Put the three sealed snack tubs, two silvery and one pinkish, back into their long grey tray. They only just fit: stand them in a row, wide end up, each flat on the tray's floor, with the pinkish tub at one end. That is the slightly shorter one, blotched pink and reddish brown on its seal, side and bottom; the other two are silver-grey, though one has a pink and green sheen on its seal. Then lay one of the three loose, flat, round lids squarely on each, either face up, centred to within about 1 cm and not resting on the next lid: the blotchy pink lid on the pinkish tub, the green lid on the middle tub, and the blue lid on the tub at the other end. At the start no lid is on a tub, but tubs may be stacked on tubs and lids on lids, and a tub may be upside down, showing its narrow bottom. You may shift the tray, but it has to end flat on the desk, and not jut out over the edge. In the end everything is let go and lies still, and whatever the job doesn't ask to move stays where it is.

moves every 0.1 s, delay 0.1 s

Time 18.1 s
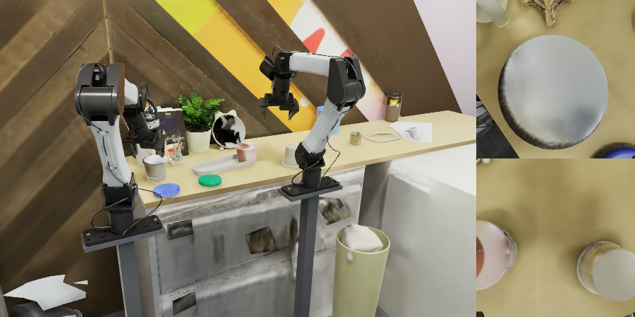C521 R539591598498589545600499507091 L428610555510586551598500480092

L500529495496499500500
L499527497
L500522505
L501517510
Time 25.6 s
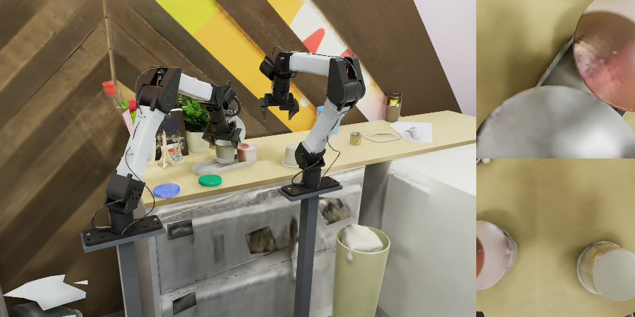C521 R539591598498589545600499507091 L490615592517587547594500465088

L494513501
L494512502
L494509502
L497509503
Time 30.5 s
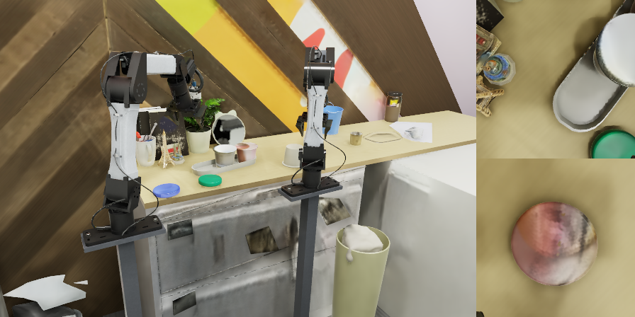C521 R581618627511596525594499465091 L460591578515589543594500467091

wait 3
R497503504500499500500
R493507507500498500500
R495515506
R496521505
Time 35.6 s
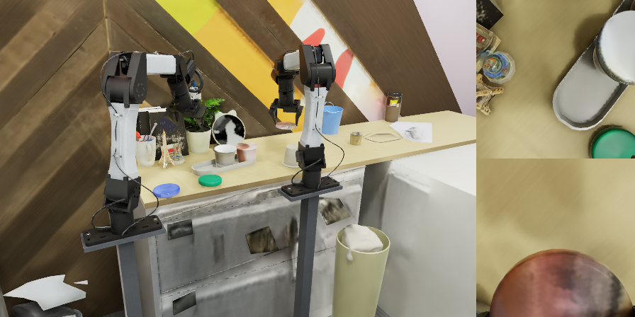C521 R548602619509597521596497471081 L460591577515589543594500467091

R440484467506511499490
R440494466506512499490
R440501468506512499490
R446511471504512499490
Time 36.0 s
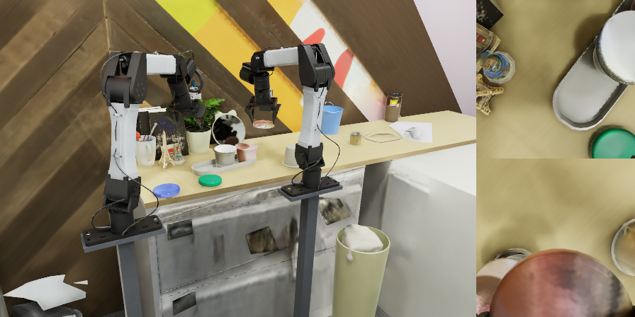C521 R525598607509597523596498471081 L460591577515589543594500467091

R453515473504512498490
R472517483504511499490
R487519492505509499490
R500513499504507498490
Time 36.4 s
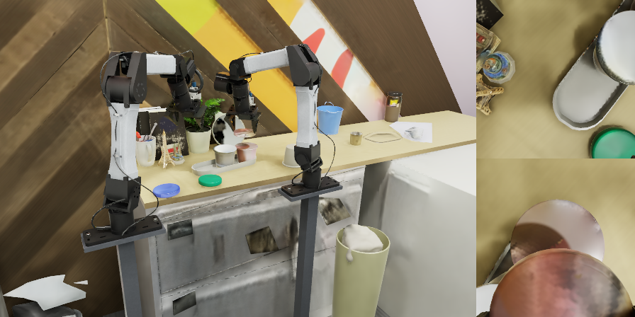C521 R508603599509597523594499465081 L460591577515589543594500467091

R508511497502505495490
R508508496502503495490
R508506496502501495490
R508506496501501495490
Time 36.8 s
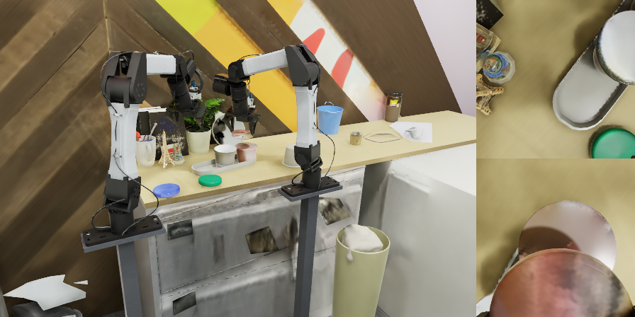C521 R508605599509597524592501461081 L460591577515589543594500467091

R508506496501501496490
R506504497501500497490
R504502498
hold
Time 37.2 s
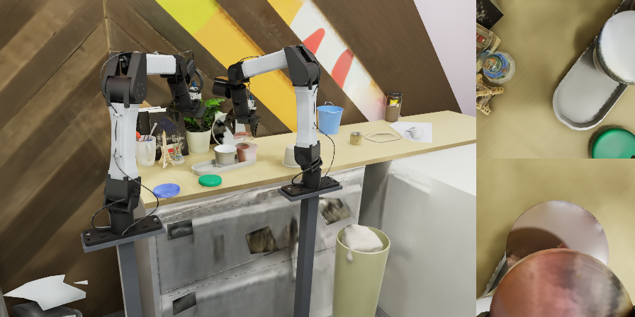C521 R509607598513596524592498461081 L460591577515589543594500467091

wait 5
R500498500
R500498500
hold
hold
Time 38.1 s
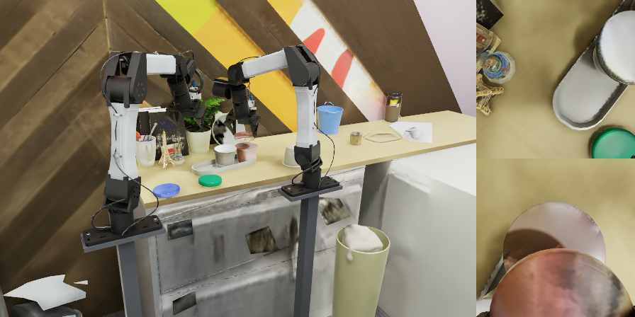C521 R510607598513596525592497461081 L460591577515589543594500467091

hold
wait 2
R504501507500501500490
R508503515500502500490
R508509517
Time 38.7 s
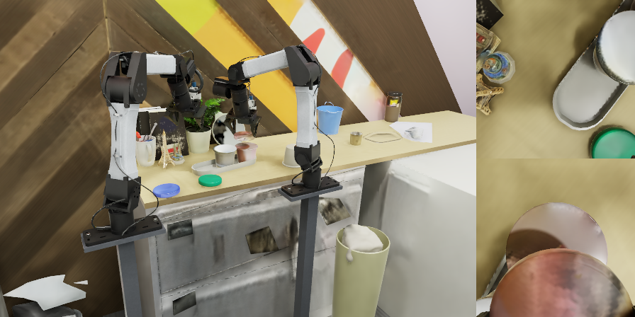C521 R509606599512596526592499460081 L460591577515589543594500467091

R509514516
R507517511498500498490
R506517508497499497490
R505514505497499497490
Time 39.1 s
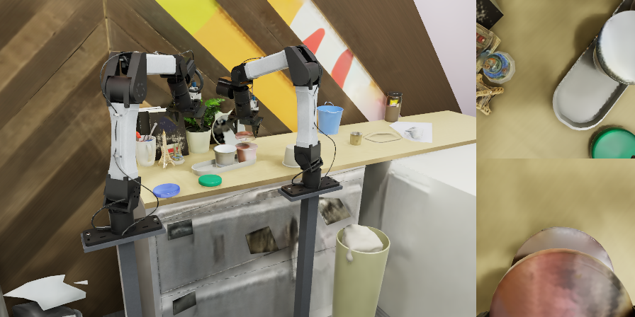C521 R511608604511596527591501459081 L460591577515589543594500467091

R504516503497499497490
R503517501497500497490
R503518500497500497490
R502518500497500497490
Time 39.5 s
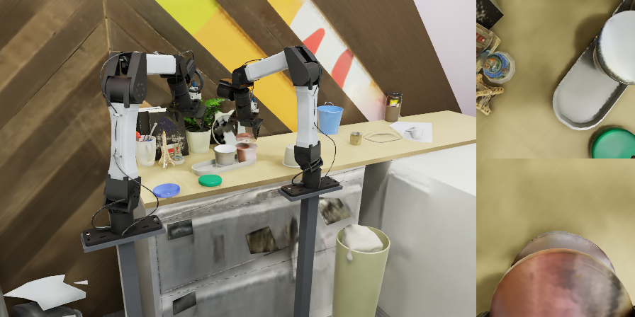C521 R511610604511595528592501460081 L460591577515589543594500467091

R501518500497500497490
R502515500497500497490
R502512500497500497490
R502510500497500497490
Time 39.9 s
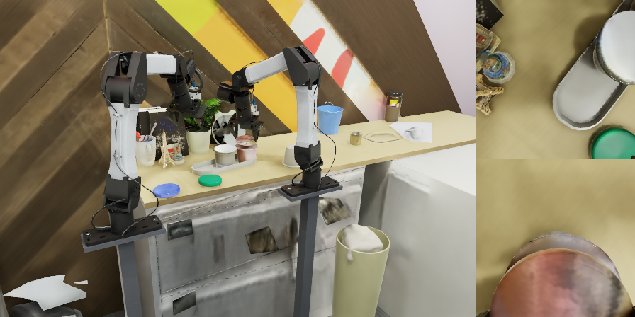C521 R511613604511595528592501460081 L460591577515589543594500467091

R501510500497500497490
R501510500497500497490
R501510501497500497490
R501507501498500498490
R501503501
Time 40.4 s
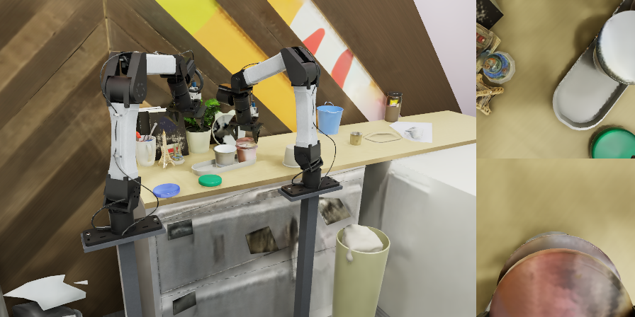C521 R511615604513596526592499460081 L460591577515589543594500467091

hold
hold
R500500501499500500514
R500500500499500500512
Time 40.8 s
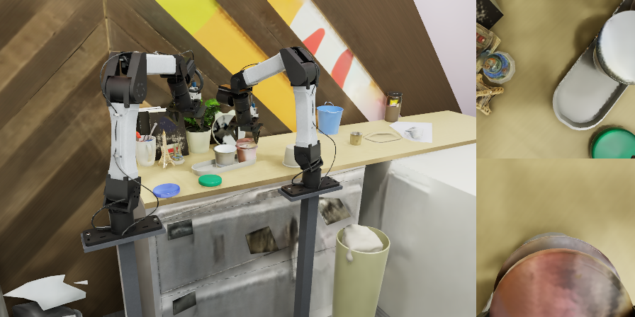C521 R512615604513596526592498460081 L460591577515589543594500467091

R499500500500500500510
hold
hold
hold
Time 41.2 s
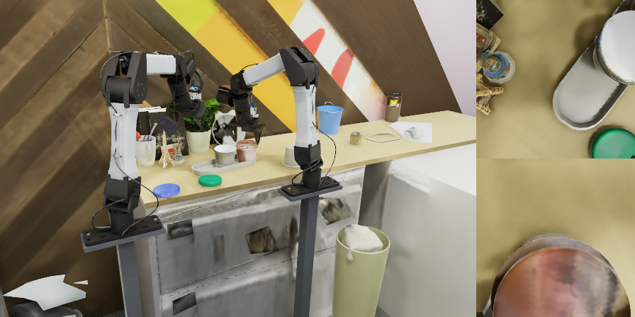C521 R512616604514596525592497460091 L460591577515589543594500467091

R497487502501500502500
R496476503502500503500
R494460504503500504500
R495450504503500504500
R512449500504500504500
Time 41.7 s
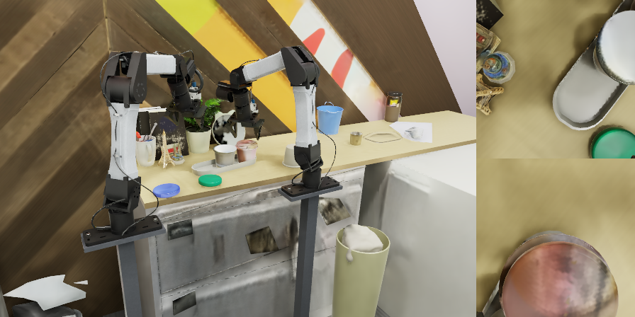C521 R512609604515596524592496461091 L460591577515589543594500467091

R529452496504501505500
R553470488503502503500
R565487484502501502500
R574503478
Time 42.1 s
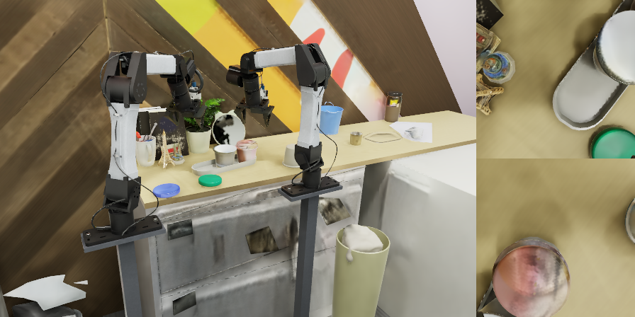C521 R523597603513596526590499457091 L460591577515589543594500467091

R574507478498499499500
R565507481
R557508483500496500500
R535516488500494500500
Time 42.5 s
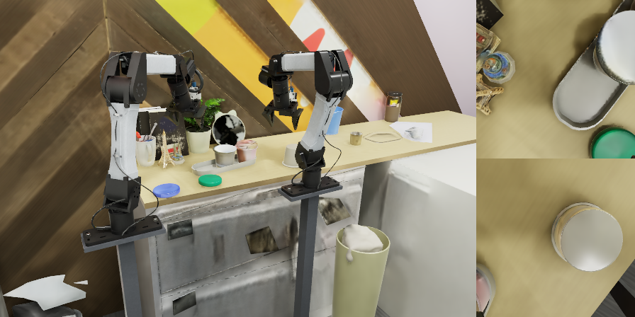C521 R549599596515596524588498452091 L460591577515589543594500467091

R517522492500493500500
R504518495499494500500
R501510495499496500500
R500502498
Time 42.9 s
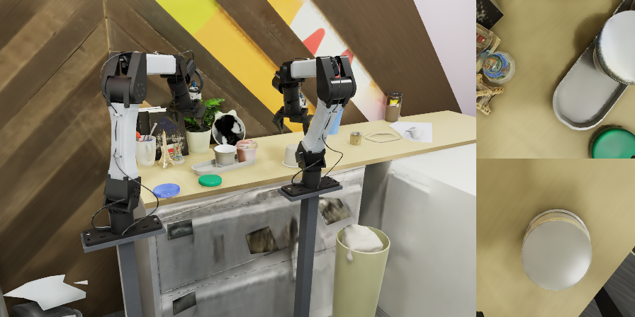C521 R555604595515596524589497455091 L460591577515589543594500467091

R500501498
R500501498
R500501498
R500501498
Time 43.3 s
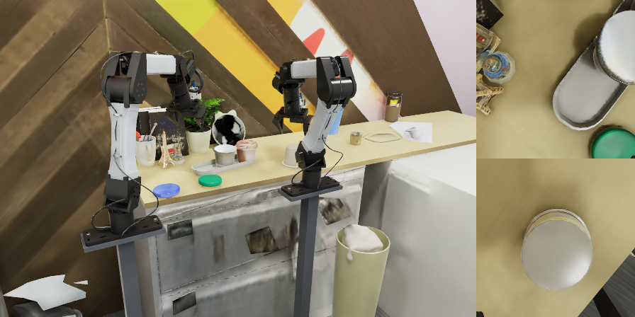C521 R555604594514596524590497457091 L460591577515589543594500467091

hold
hold
hold
hold
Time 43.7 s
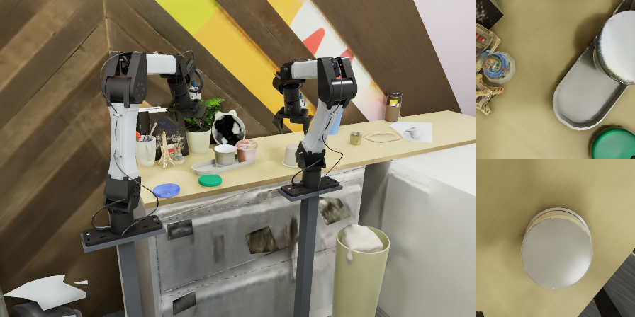C521 R555605594514596525590498457091 L460591577515589543594500467091

R502505505499500500500
R504511509
R506521513
R507528513496499499500
R506524508495498499500
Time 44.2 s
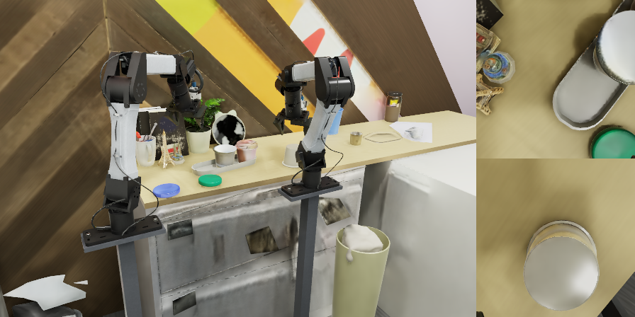C521 R557608598513595527589500455091 L460591577515589543594500467091

R503522502496498499500
R501520500497498499500
R500520499497499499500
R500517499
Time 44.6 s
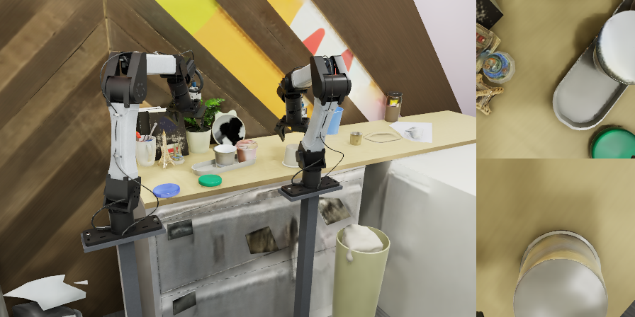C521 R558615600513596525590499456091 L460591577515589543594500467091

R501514499
R501513500
R501512500499500500500
R501512500
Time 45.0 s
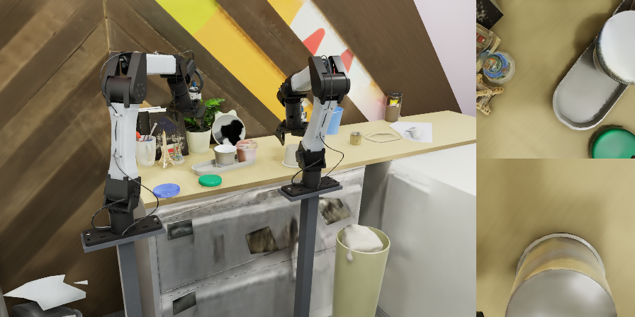C521 R558619600513596525590499456091 L460591577515589543594500467091

R501512499
R500510499
R500507499
R500505499
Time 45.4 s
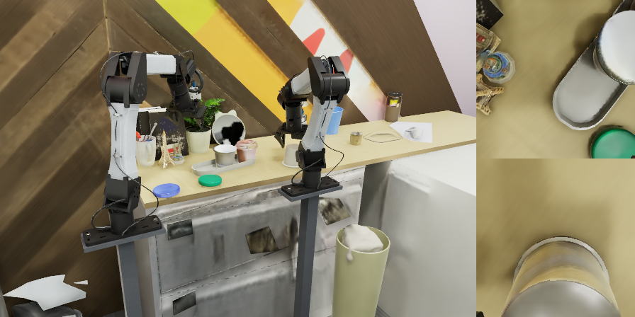C521 R558621601513596526590500456091 L460591577515589543594500467091

R500504499
R500504499
R500504499
R500503499
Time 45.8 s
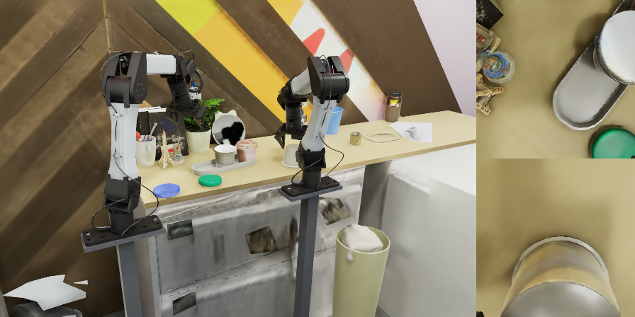C521 R558622601513596525590499456091 L460591577515589543594500467091

hold
hold
hold
R499500500500499500460 L503499499502498497500
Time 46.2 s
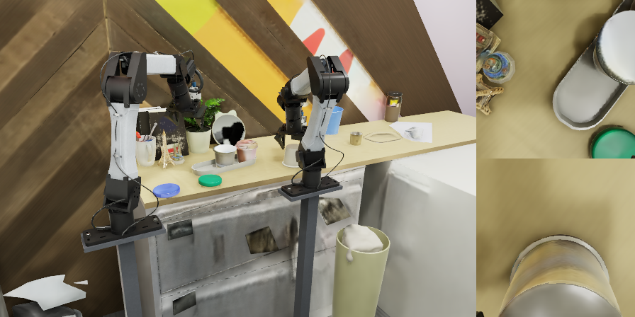C521 R558623600513596524590498456091 L460591577515589543594500467091

R499500500500499500460 L506498498505497494500
R499500500500499500479 L510495495509494488500
R499500500500499500479 L514491492511492482500
R497487502502499500479 L520488489511490474500
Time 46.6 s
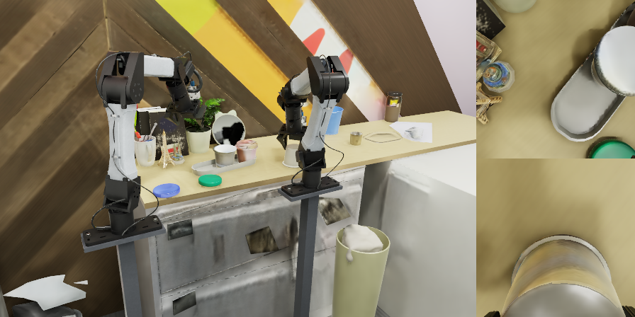C521 R558623600513596524590499457072 L461590578519584552595497470091

R495474504503498501490 L523489487510490469500
R490453503508497501490 L524492485506491465500
R483434507516495502490 L525494484504493463500
R471418506526492506490 L525494485501496461500
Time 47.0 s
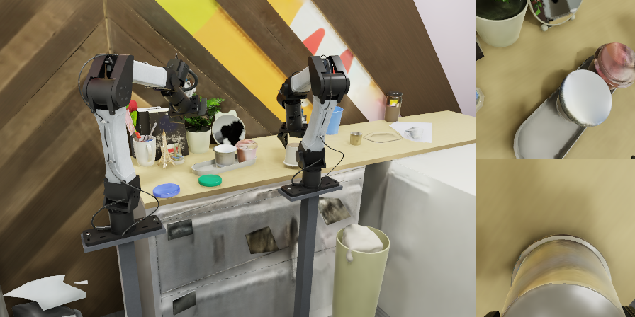C521 R557618597513597522591497459072 L466585577535563569594473477091

R467412501531492509490 L524495485499498460500
R465414496531492515490 L523495484496501459500
R465416494529492520490 L522496484493503459500
R466427492523491525490 L523496484491506459500
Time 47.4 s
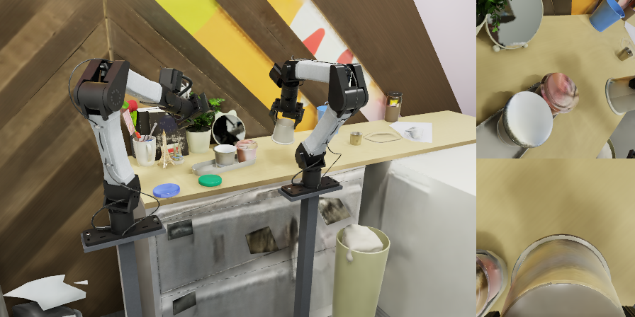C521 R546594596497588548595517475072 L474580574555538575576441475091

R465435490518489528490 L521496485489508459500
R463445489513486532490 L519498485487510460500
R460449487510483535490 L518502487484512461500
R459457484505480536490 L519510488480515463500
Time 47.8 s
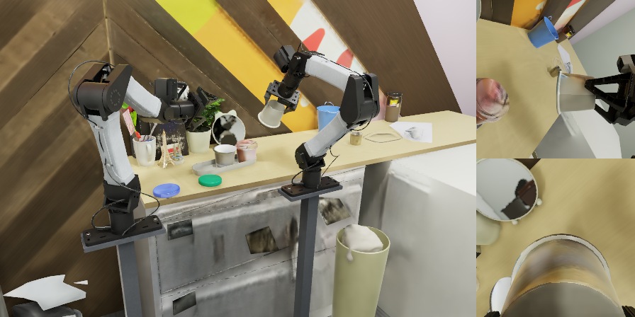C521 R535578594469573561589545492072 L480573571571508570542416467091

R460465481501477536490 L519514489478517465500
R459478478495474535490 L518514490478517468500
R458486474491472535490 L517513491477518471500
R458487472487470534490 L514514493479516477500
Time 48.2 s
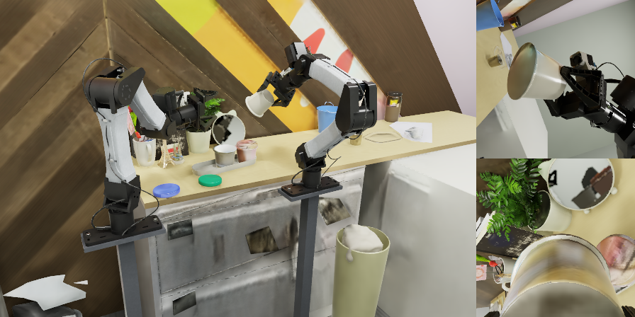C521 R525570593437554555568573507072 L485569569579484560503405470091

R460487470484469533490 L512515493481514482500
R464486471482470531490 L510516495485510490500
R468488472480471527490 L508516496488507495500
R476488474482476522490 L506513497492505498500
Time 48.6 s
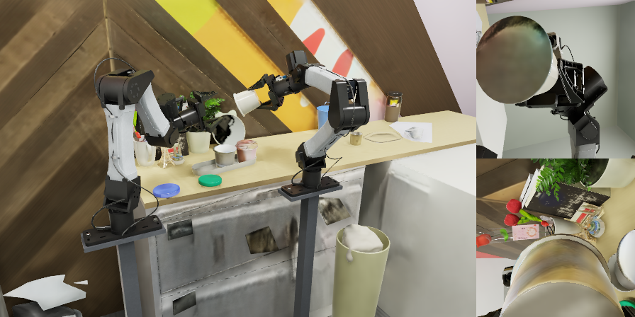C521 R514569589412537529542590510072 L487570567581475554483403482091

R482487477485481517490 L505513498494504499500
R490489481489487511490 L505513498495503500500
R494488485494491507490 L505513498496503501500
R497490489497494505490 L504510498497502501500
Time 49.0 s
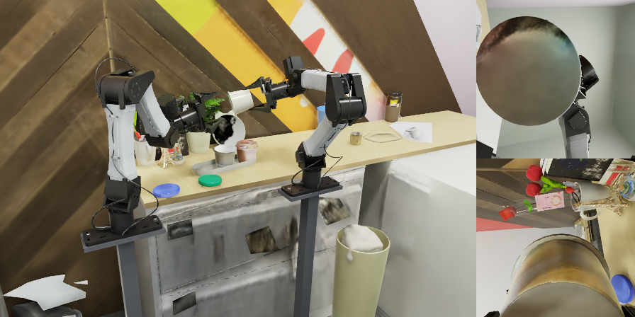C521 R509569585404527511528596502072 L488571567582476553481403486091

R498491492499495504490 L502506499
R498491493499496503490 L501503500
R498492493499496503490 L500502500
R498492494500497503490
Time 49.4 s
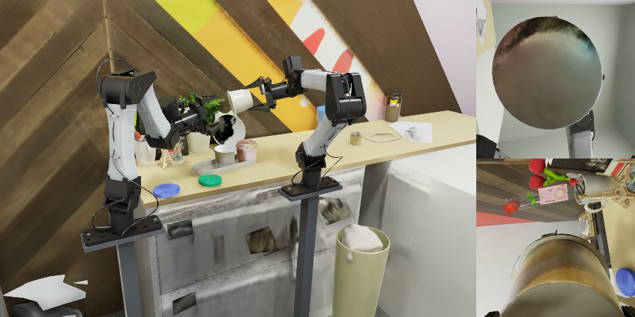C521 R509568584404525508526597501072 L489573567583478552481403488091

R499493496
R500495498
R500497498
R500497499
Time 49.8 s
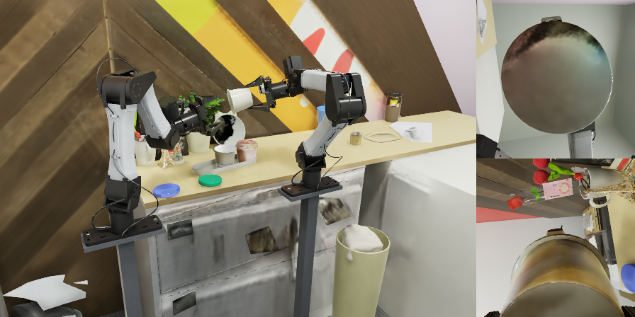C521 R508567583403523506524597500072 L489573567583478552481402488091

R500497500
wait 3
L502492501499501499500
L503485502499501498500
L506481502495502496500
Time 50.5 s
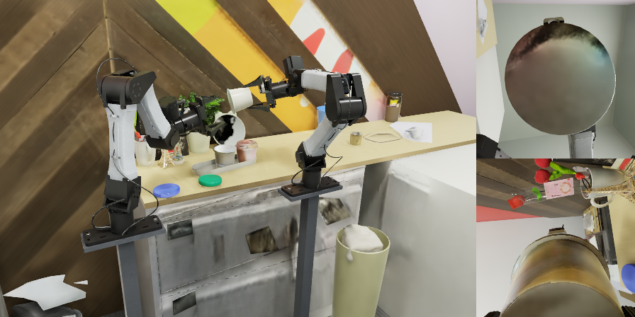C521 R508567583403523506523597501072 L489574567583479552481402490091

L509474503493503495500
L510466503491503493500
L510460502491503492500
L512459502490503491500
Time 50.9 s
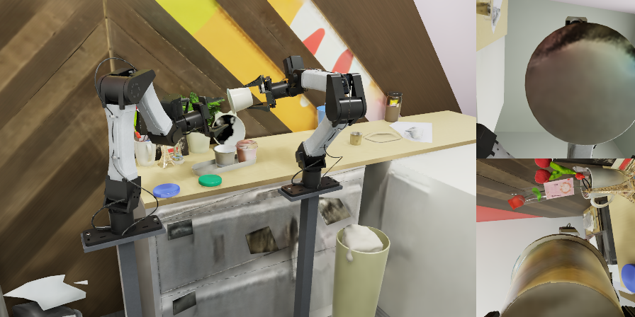C521 R508567583403523506523597501072 L492574567585486551480402506091

L513460504489502491500
L518464507492500493500
L521467509496499494500
L515471514501498495500
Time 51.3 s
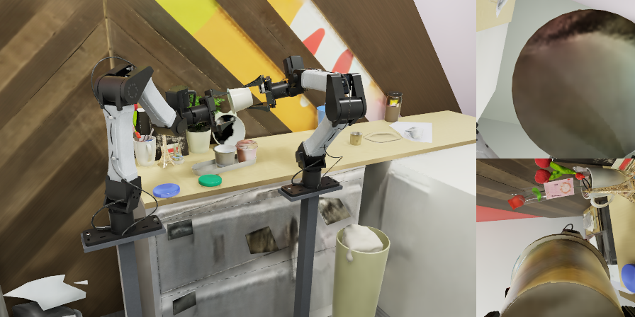C521 R508567583403523506523597501072 L498570568586490549477405522091

L507480521502497496500
L498491527501496498500
L494494526501496498500
L491489523502496498500
